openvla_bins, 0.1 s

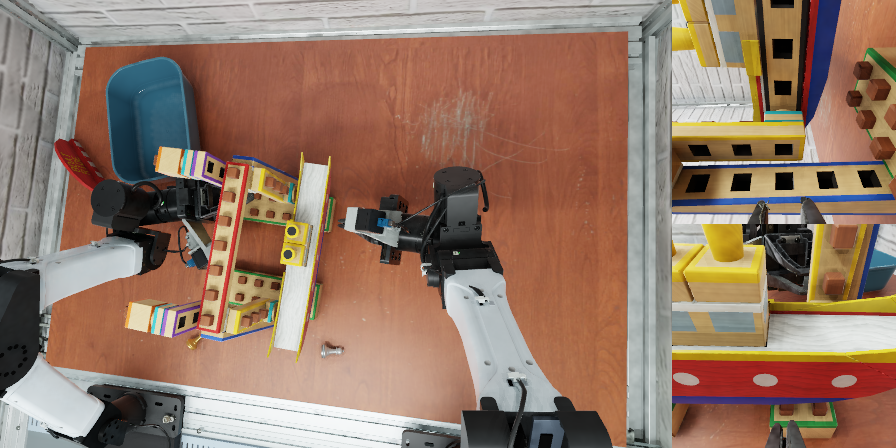R 17 2 601, -90 -11 42, 15 -99 7, 4. L -155 -47 625, 98 -12 -15, 16 10 98, 16. Camera 696, -17 -10 -98

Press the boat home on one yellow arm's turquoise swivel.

128 129 129 128 130 128 13 128 128 128 128 128 128 43
